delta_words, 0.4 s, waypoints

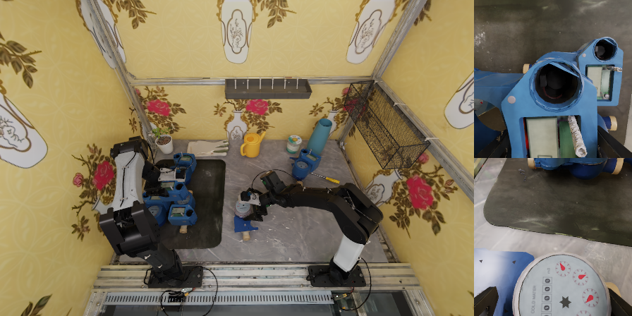R 26 805 389, -79 62 -6, -12 -6 99, 87. L -283 666 418, 26 96 11, 3 11 -99, 68. Camera 883, -1 76 65, 100 1 0

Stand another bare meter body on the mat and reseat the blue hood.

R left 7 down 8 away 3 tipaway 1 cw 1 open 1 L right 0 tipaway 0 close 18
